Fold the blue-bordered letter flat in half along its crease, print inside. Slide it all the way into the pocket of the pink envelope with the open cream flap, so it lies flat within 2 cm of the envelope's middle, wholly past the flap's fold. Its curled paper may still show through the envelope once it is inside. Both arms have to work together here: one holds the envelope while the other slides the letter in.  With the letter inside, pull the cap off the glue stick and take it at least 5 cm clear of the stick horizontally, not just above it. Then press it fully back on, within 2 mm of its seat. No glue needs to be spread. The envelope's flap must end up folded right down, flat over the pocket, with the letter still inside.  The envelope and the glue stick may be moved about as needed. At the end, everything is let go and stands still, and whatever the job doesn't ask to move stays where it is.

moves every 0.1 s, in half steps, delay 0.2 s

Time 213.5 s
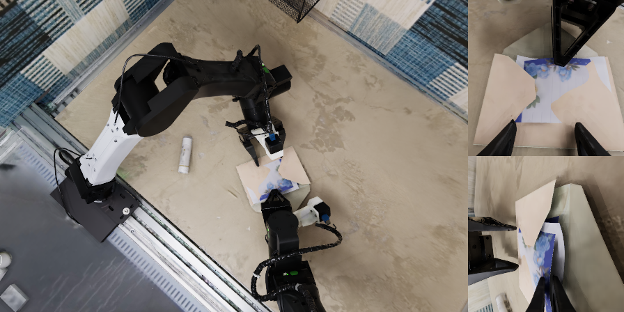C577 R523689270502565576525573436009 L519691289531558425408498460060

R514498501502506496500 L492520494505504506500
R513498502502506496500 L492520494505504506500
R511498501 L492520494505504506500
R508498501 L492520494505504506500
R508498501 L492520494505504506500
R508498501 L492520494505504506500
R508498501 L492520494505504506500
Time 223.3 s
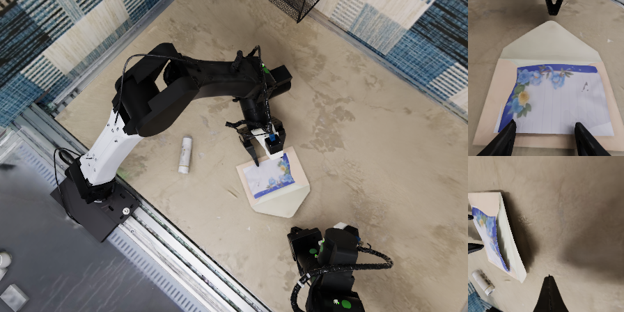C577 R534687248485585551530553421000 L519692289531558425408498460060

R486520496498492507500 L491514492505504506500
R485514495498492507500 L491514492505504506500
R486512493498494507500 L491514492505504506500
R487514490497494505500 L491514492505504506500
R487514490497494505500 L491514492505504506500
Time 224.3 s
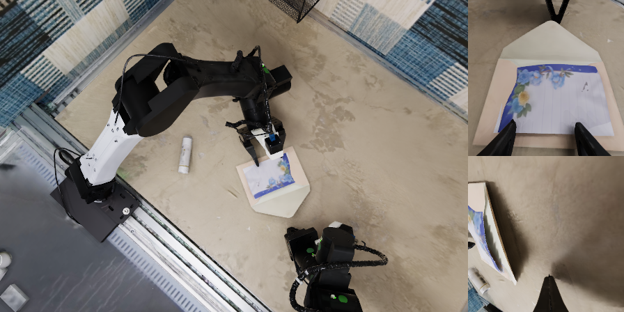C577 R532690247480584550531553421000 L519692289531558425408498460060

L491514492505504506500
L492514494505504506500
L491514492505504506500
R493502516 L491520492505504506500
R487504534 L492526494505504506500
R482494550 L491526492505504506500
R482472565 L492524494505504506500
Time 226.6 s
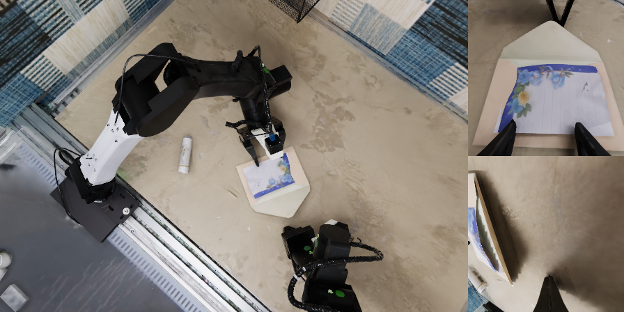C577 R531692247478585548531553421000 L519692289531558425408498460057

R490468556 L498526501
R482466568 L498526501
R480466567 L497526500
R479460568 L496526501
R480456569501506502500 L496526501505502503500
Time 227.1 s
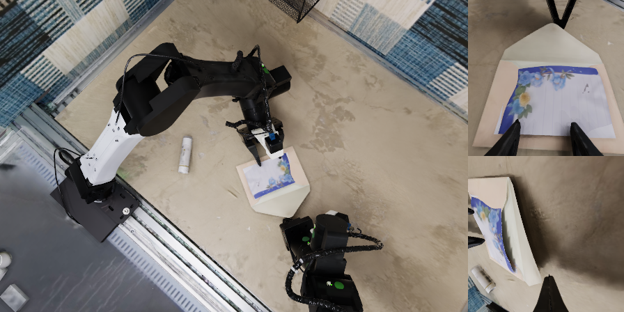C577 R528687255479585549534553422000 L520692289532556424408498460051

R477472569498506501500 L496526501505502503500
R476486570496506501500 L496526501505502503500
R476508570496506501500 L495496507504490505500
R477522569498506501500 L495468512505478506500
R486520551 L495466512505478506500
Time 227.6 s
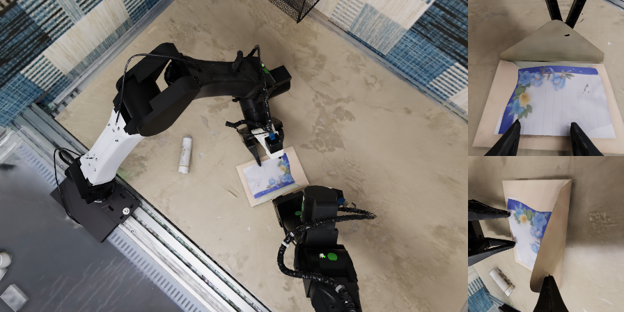C577 R524682268480585548533553422000 L520692289533556424409498459051

R489522549504506502500 L494438518505472509500
R490520553508504501500 L497412521502466509500
R492514552510504499500 L500410518500470506500
R492514543510504499500 L496412514497462500500
R494512539511504501500 L491424508495454497500
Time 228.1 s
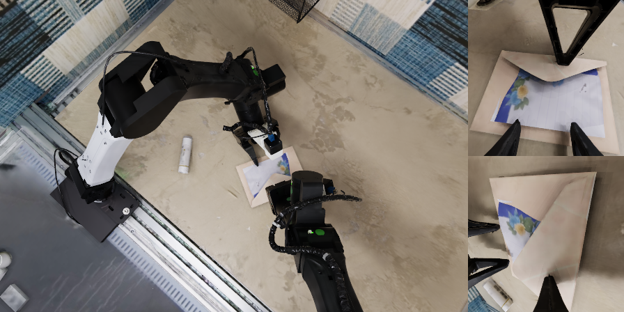C577 R522690272480587545533549419000 L516689290537563432415493447051

R496518538510504502500 L479434500493446498500
R496530532507502502500 L490430506496442493500
R495528522 L499426514498438488500
R496528514 L503428516498438488500
R498528504 L502432514498438488500
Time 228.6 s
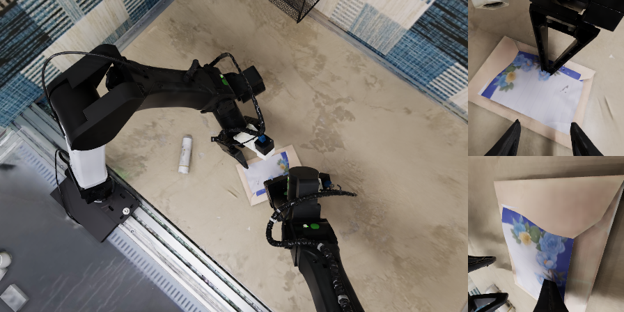C577 R521690277480584551532554423000 L507687288549567445435486425051

R497528500494502500500 L502434514498440488500
R499498496493502501500 L499436511498440488500
R501468492493502501500 L499436508500442487500
R501468492493502501500 L511438509500458484500
R501440492 L509440511500458484500
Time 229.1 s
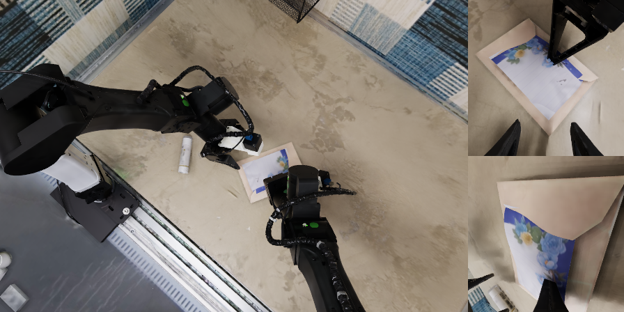C577 R521690278480584550532554422000 L500685288562572467468485407051

R502412499 L505442512500454487500
R502412509506502500500 L503446503498464486500
R502430512508502501500 L501444504500460484500
R501464507 L498446507500454487500
R500482503 L488450502500448487500
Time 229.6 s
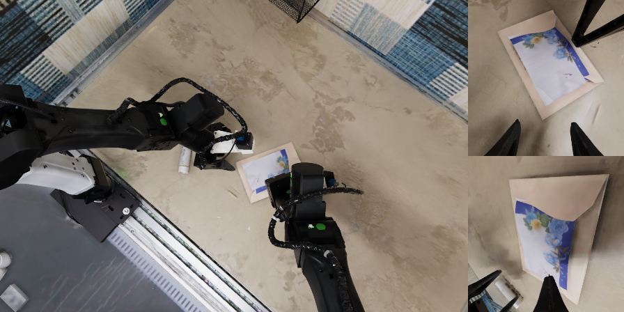C577 R521681276480585548532552421000 L496684288565574484492486401051

R501480507 L488448505500444487500
R501478510 L485452507498440488500
R500476513506502500500 L482456510499438490500
R500478513506502500500 L478460508498436491500
R499480511506502500500 L471468509496436493500
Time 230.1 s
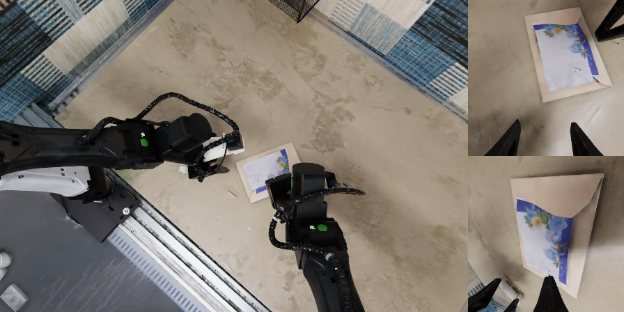C577 R521681275480586547532551420000 L490683286564576507522490403051

R500490506 L468472509495434494500
L465474509495434494500
L464476507495434494500
L464476510495432494500
L464474510496432493500
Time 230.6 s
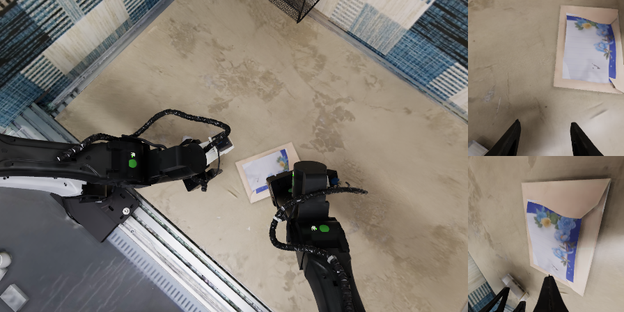C577 R521678276480585549531553421000 L483683284554579528553494416051

L467470510498430491500
L471468509498432491500
L470470507498430491500
L465474506498430491500
L461478504498432494500
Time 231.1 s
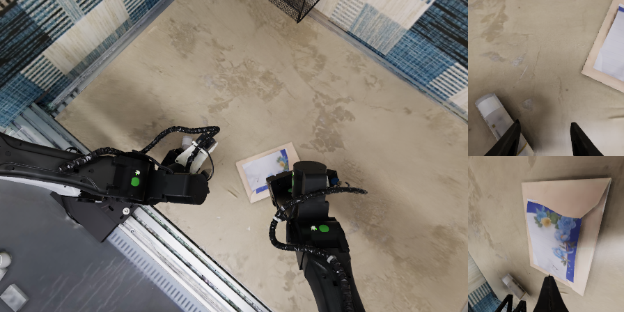C577 R521678276480585549531553421000 L475684283536581546580499440051

L461480504498434494500
L464480504499440493500
L467480502499450493500
L477478501498464491500
L482478500498468491500
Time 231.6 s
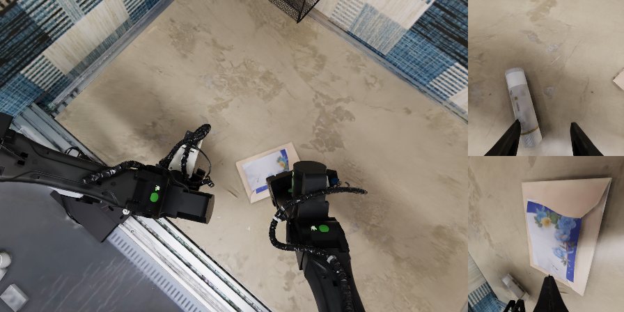C577 R521678276480585549531553421000 L469685282517581556595501470051

L484478500498470494500
L483480499499470496500
L482480497497470497500
L482480497497474497500
L486480496497482497500
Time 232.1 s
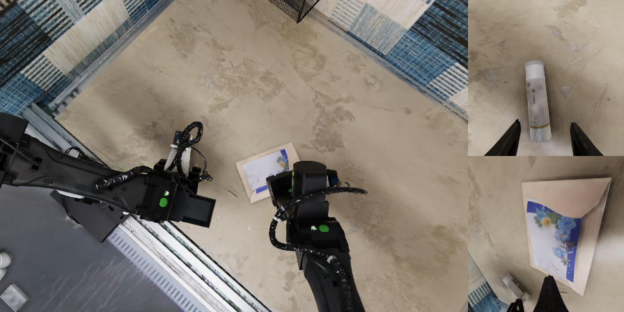C577 R521678276480585549531553421000 L466685282508581559599501486051

L490480495497488497500
L493480495497492497500
L497480497497494497500
L497480497496494495500
L497480497497496497500
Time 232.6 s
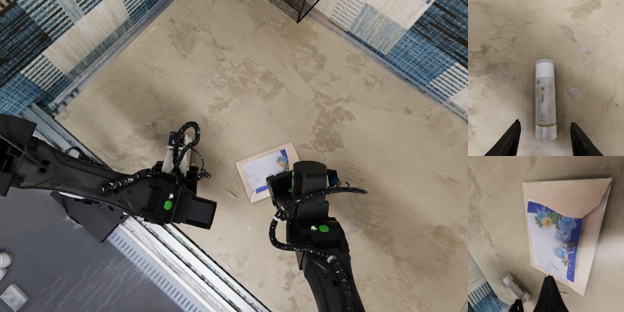C577 R521678276480585549531553421000 L465686282504580560600501492051

L497482497497496497500
L497486497
L497492497
hold
hold
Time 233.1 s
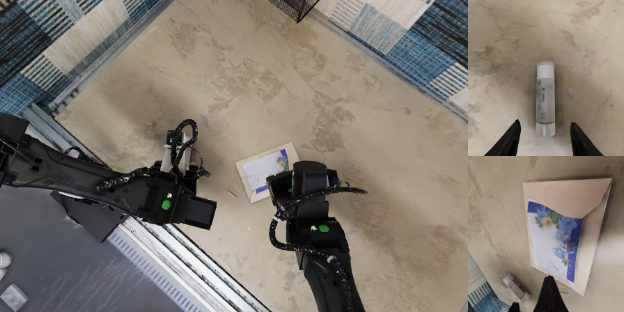C577 R521678276480585549531553421000 L465683282504580560600499494051

hold
hold
hold
hold
hold
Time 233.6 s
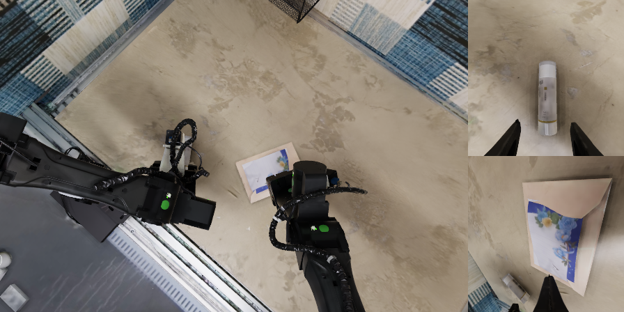C577 R521678276480585549531553421000 L465683282504581559600500494051

L504518507
L505532515499498498500
L503540516
L497546521
L496542520
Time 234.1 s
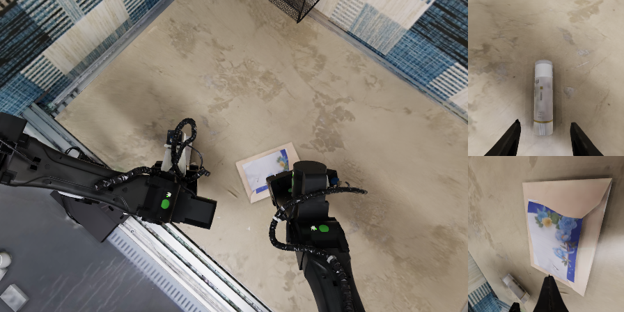C577 R521678276480585549531553421000 L466684283505581558600497495051

L497536518
L496528514
L496528514
L495528515
L490530516
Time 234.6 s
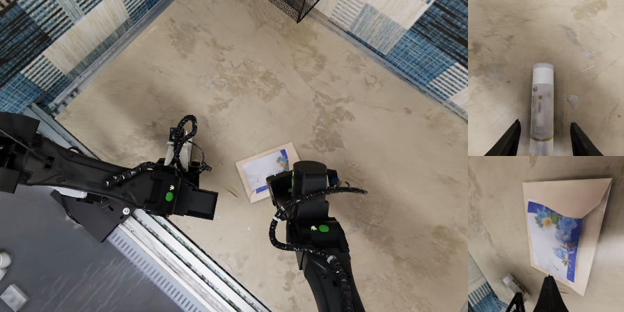C577 R521678276480585549531553421000 L467688285505581558600497495051

L490532516
L492528515
L492522512
L492518509
L490516506
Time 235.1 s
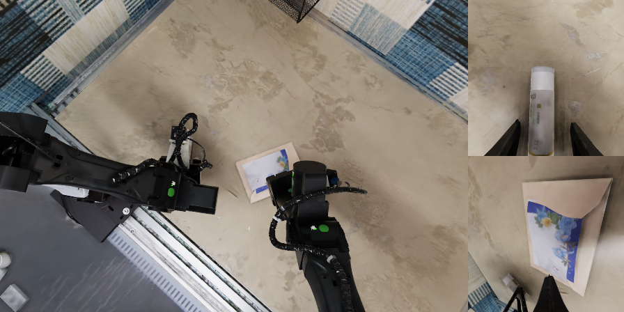C577 R521678276480585549531553421000 L467691287505581558600497495051

L487516506
L485516507502500506500
L490512506
L495506504
hold
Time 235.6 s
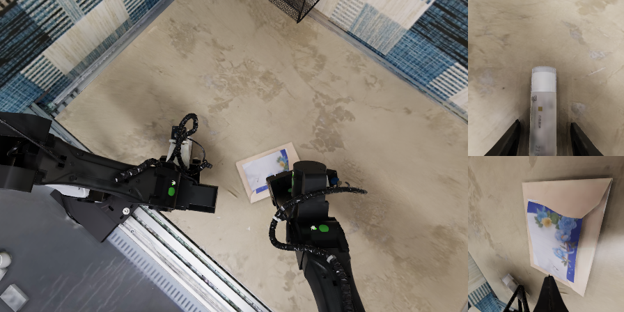C577 R521678276480585549531553421000 L465693287504581558600499495051

hold
hold
hold
L500500503501500502460
L498500501501500502460
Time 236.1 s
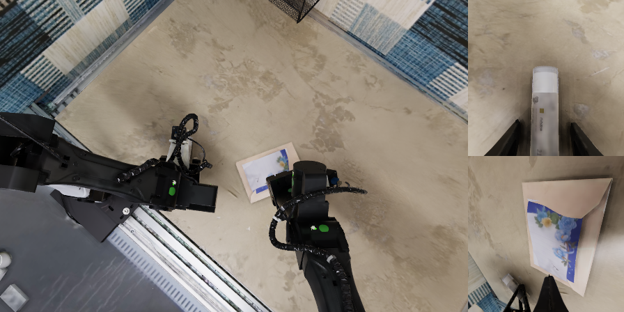C577 R521678276480585549531553421000 L466693287504581558600499495051

L498500501500500500468
L498498501500500500477
L498498501500500500477
L498498501500500500477
R500470497504496502540 L500484500
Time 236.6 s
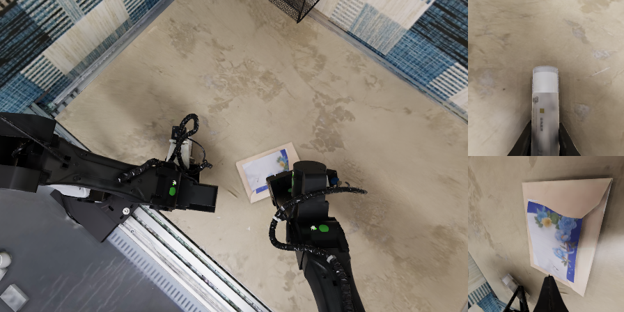C577 R521678276480585549531553421000 L465693287504581558600499495024

R499440496507490505540 L500470500
R499410496511486509531 L500456500
R497412497511488509506 L504460499
R500392484511488509500 L515432495502516496490
R497382469508486509500 L519406494503530495490
R496378459512480514500 L529412488505542490490
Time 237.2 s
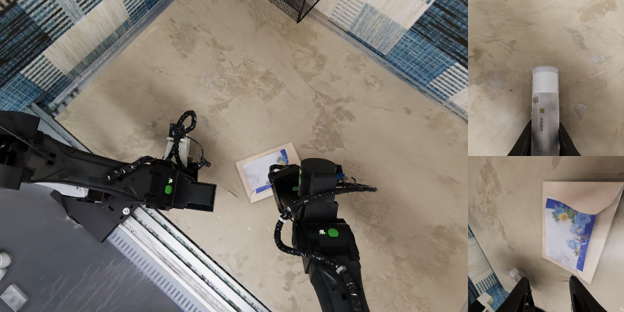C577 R521669277477582552534557425045 L465689288504581558600500494024

R495378454518472518500 L538438483506546492490
R494414456516472518500 L530472485507540499490
R490438451515466521500 L531486487509542498490
R484448450521462524500 L538486486508548491490
R484466448526458528500 L545486482507554486490
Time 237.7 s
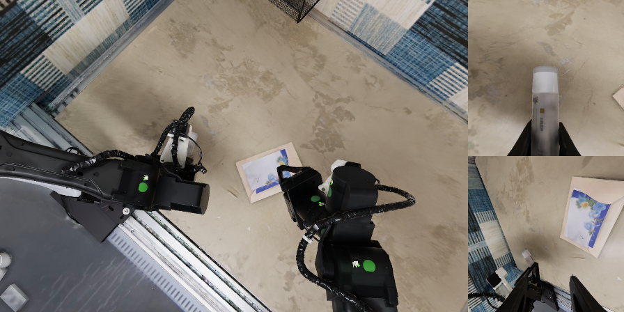C577 R522649273466574557537567435045 L468679286519580556596496473024

R481488440530454529500 L553484479506556482490
R478526443532452531500 L557484475504558480490
R476544450536450530500 L560484472503558482490
R476526465534460524500 L555484475500546484490
R478528474534464521500 L553482476499540483490
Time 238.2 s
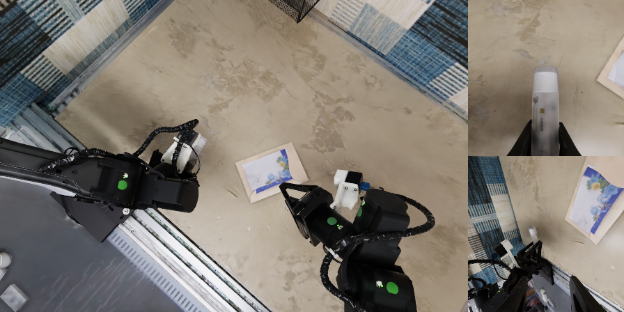C577 R522652263442560555537580453045 L471679284540577550582496442024

R482538479532468520500 L550482476497538481490
R487560472531468521500 L550480476497540481490
R488542476523476517500 L546478477497532481490
R478514493520482512500 L552474474497538479490
R468492509518488509500 L556474470498546476490
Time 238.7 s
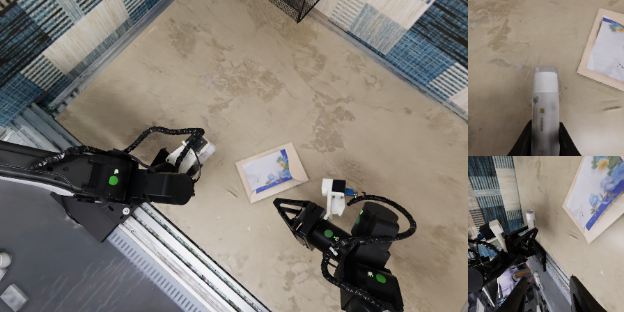C577 R520665258428547551535588468045 L474680283550576542568496427024

R459496514512492508500 L561474469498554476490
R452510512503494510500 L568468466498560473490
R467510504501498510500 L573464462498564470490
R486506502499500508500 L573460459500566469490
L573456456500568466490
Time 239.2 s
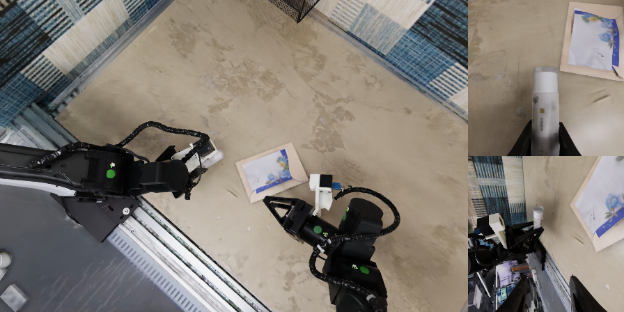C577 R514665261425542551535591478045 L478682281560575527548494412024

R498502494 L573454456500568466490
R498504491 L572454457500570466490
R497504490 L572452457501570465490
R497504490 L573448456503570463490
R498502491 L575442455503572461490
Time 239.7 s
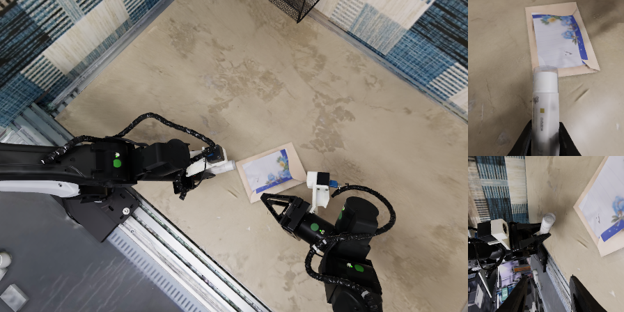C577 R514665262425541552534591478045 L483684279568573505517490402024

R498498494 L577434458503572458490
R496498495 L581424463504570455490
R496498495 L582420464502568453490
R497498497 L575424468502562456490
L566430470502556459490
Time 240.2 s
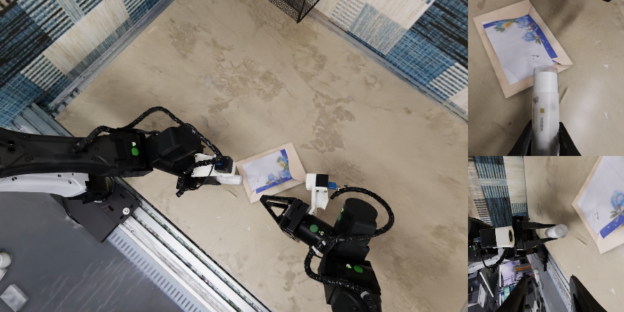C577 R514665261424540551533591477045 L488685275568571482486488402024

L559434471500550460490
L553438473500548463490
L552442474500546466490
L547444478500540469490
L537446479499530472490
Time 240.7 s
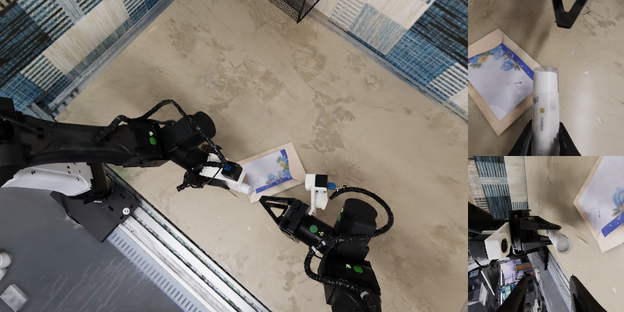C577 R513665261423540551533592477045 L495683272567564463458491410024

L530450483496522474490
L527454485496516477490
L527454488495514478490
L528456489496512480490
L525460492494510481490
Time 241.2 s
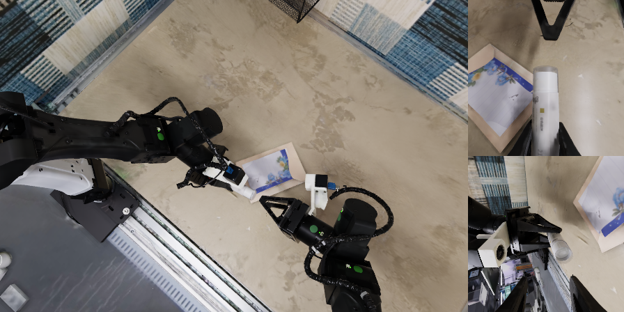C577 R513665261423540551533592477045 L497681271566562457450494414024

L518470493495508485490
L510482494497504490490
L506490498
L504494499
hold
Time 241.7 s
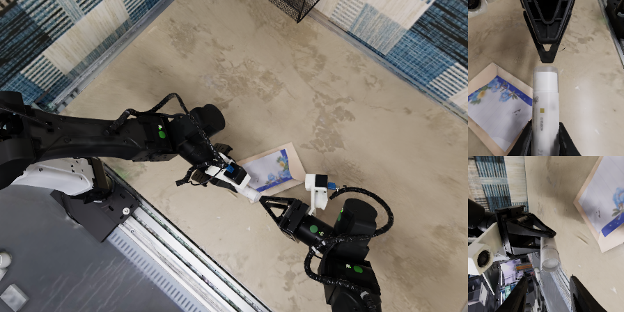C577 R513665261423540551533592477045 L500676270569555453445496416024

hold
hold
hold
R495504510503500503500
R489510518505500506500
R488512520506500508500
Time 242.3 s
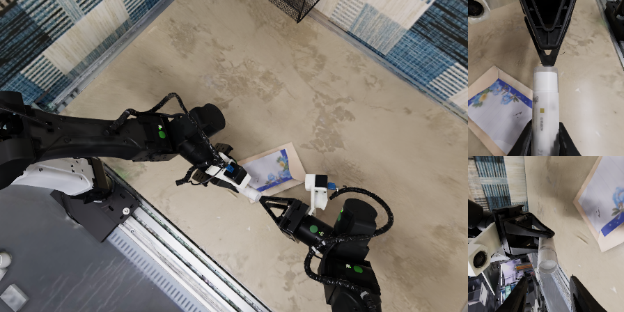C577 R513665261423540551533592477045 L500676270569555453445497416024

R483512517505500506500
R483506514507500505500
R483502514505500503500
R485506513
R485508513
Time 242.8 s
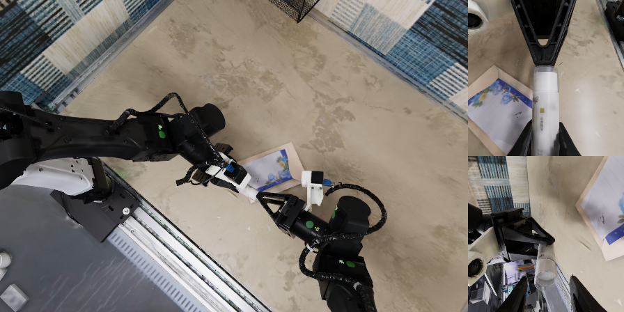C577 R511667264422536551530593479045 L500676270569555453446496416024

R485510513
R492510512502502499460
R498510510502504499460
R502508509503504497476
R501506507503504497477
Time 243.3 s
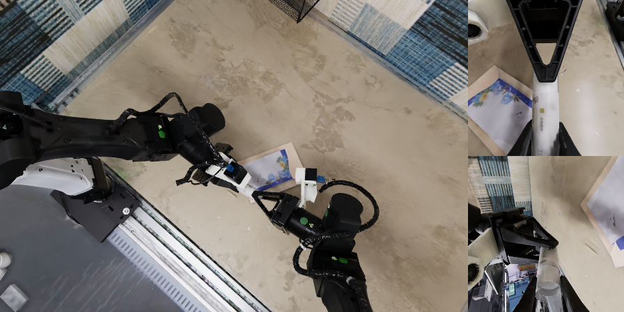C577 R509667265421535551529594479024 L500676270569555453446496416024

R501506507503504497477
R501506507503504497477
R501506507
R501504507
R500502506
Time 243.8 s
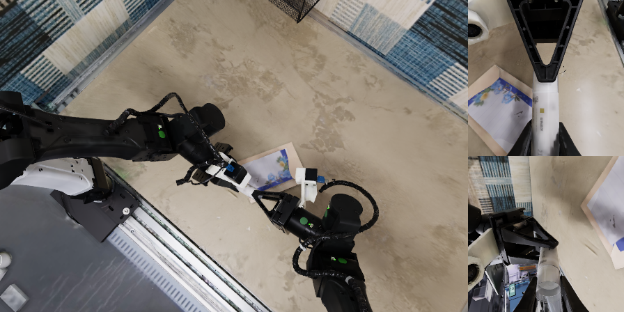C577 R509668265422535551528594480024 L500676271569555454446497416024

R501502504
R501502504
R501500504
hold
hold
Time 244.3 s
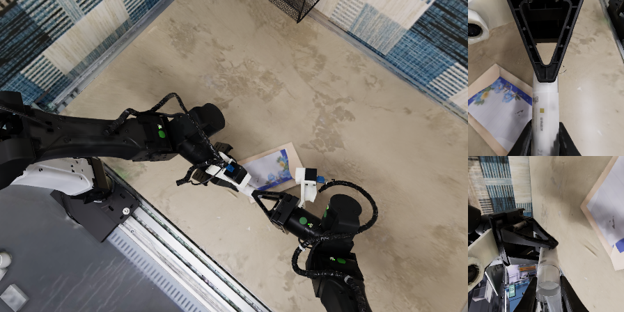C577 R509668265422535552528594480024 L500676271569556454446497416024

R516494491
R533486480
R548480470
R560476459
R578472449 L494506502
R591470441491502505490 L485514507499500508490
R596476431487504506490 L475528505500500513490
R568468426489494509490 L482520494501504507490
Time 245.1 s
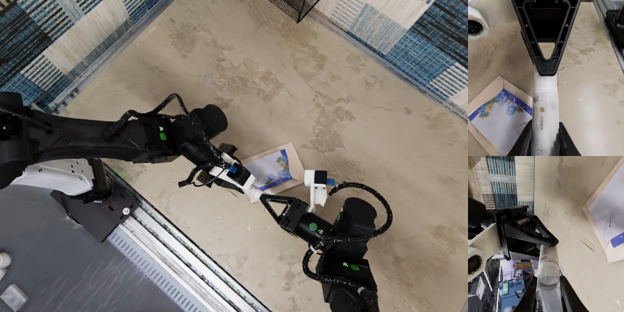C577 R519664262425536555532593483024 L502674271572553455447498415024

R546454419495486515490 L488512495
R542446417497486518490 L492508497
R517456433497490521490
R486466449495490525490
R446478480498492528490
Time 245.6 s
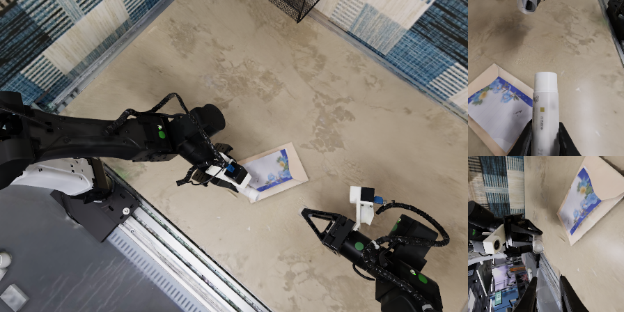C577 R537661253428543555539590480024 L500677270569556454446496416024

R430488510502494530490
R438488513502496530490
R446484523503500529490
R457478529506502526490 L503498500
R452484527506500526490 L504498502
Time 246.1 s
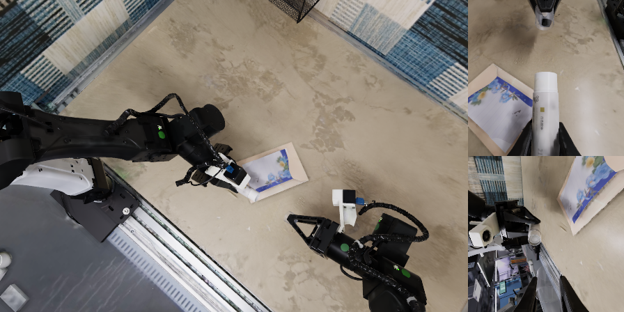C577 R527665254424541550536591480024 L500677270569556453446496416024

R465476517505498525490 L504496502
R475476516505500522490 L504498502
R478482511501498520490 L504498502
R471490503498496520490 L503498500
R476494502497496518490
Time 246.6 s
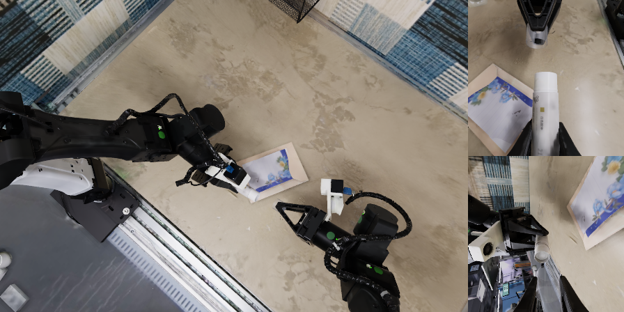C577 R520666259422535552532593484024 L500676270569556453446497416024

R479496500497496518490
R483496499496496517490
R483498499496496514490
R483498496496496514490
R485498495495496512490
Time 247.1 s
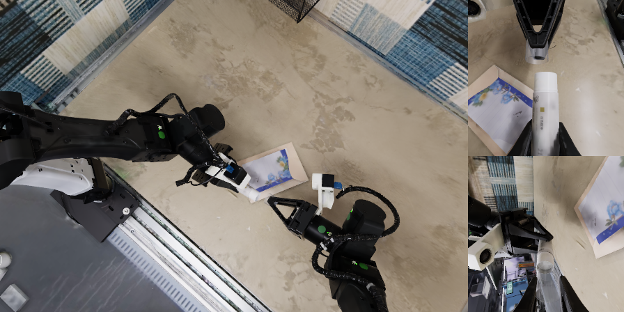C577 R517666262421532552528595484024 L500676270569555453446497416024

R491498489495496512490
R497496490495496510490
R498498486495496510490
R497498484495496510490
R497498484495496510490
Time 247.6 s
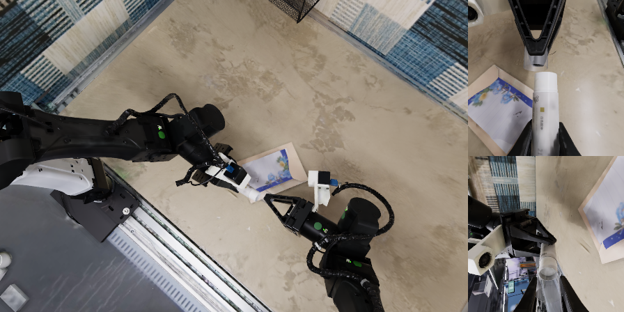C577 R515666263420531552527595485024 L500676270569555453446497416024

R498498486495496510490
R497496487497496508490
R497496490495496507490
R499498493497498505490
R502500496
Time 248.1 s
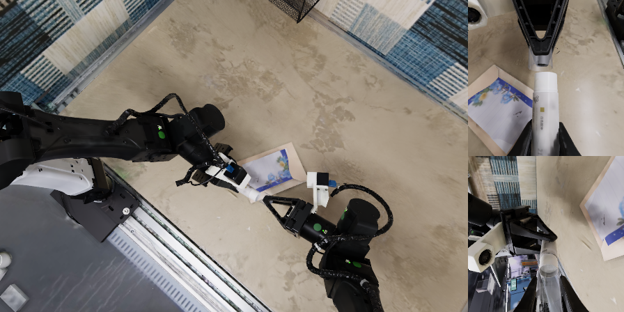C577 R514666262419529550525596485024 L500676270569555453446497416024

hold
hold
hold
hold
R497506500499500498490
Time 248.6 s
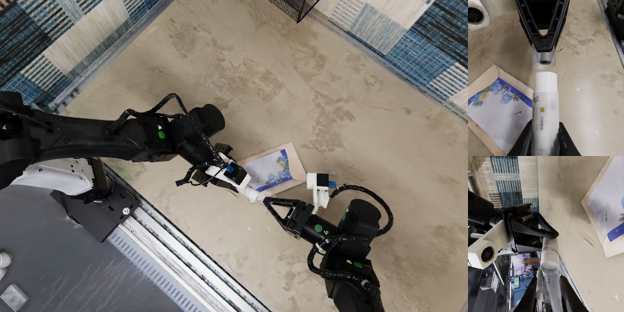C577 R515666261418528550523596484024 L500676270569555453446497416024

R496508498497500497490
R496508498
R497506500
R498504501
hold
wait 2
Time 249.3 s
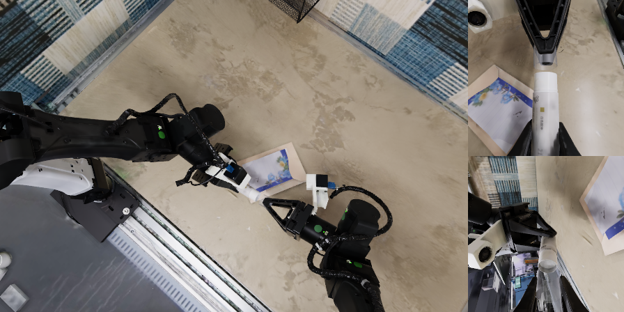C577 R514666261418529549523596482024 L500676270569555453446497416024

hold
R498502504
R495502504
R488504508
R483504511
R483506514
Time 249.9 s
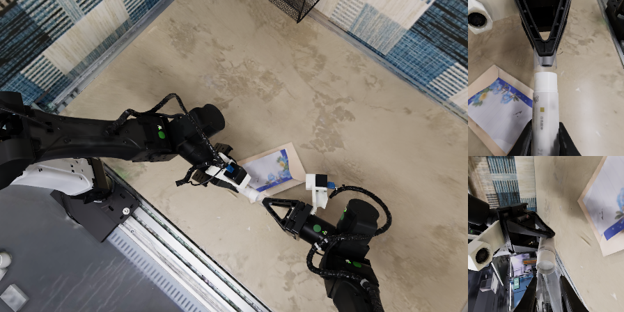C577 R514667261418530549524595482024 L500676270569555453446497416024

R489504512
R491508511
R489508509
R486508512
R486508512
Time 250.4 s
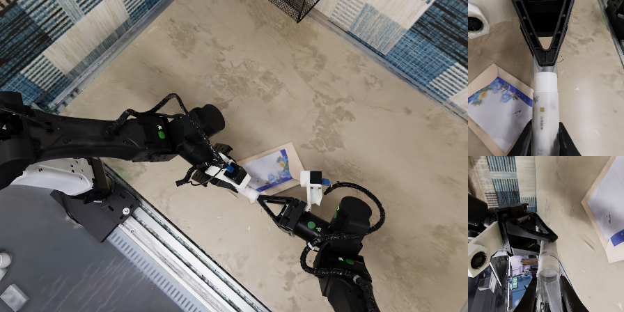C577 R511668263418530549525596484024 L500677270569556454446496416024

R491506508
R494504505
R494504502 L502496499
R496504501 L502496499
R497502500 L502496499
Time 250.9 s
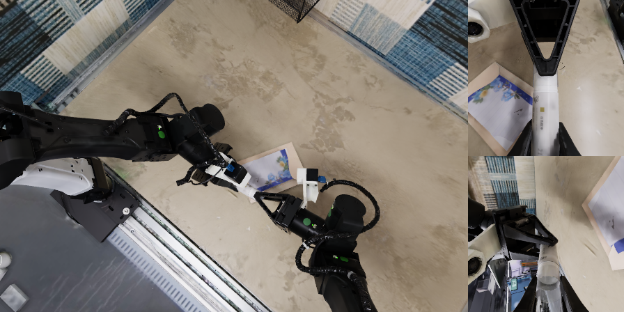C577 R510668264419530550525595484024 L500677271569556454447496415024

R497502500 L502496499
R496504498 L502496499
R497502500 L502496499
R496502498 L502496499
R499502498 L503496497
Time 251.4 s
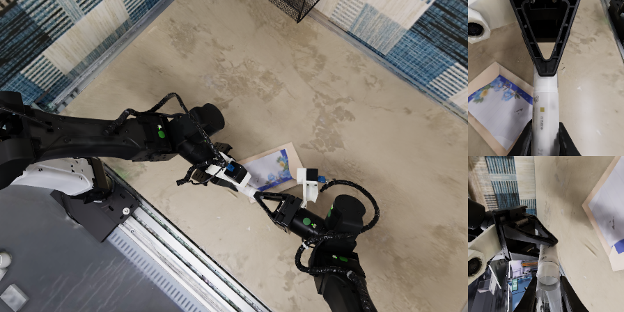C577 R510668264419530550525595483024 L500677271569556454447496415024

L503496497
L503496497
L503496497
R479508510 L503496497
R463514521 L503496497
R448518531 L503494497
R439516539 L512486495502504493490
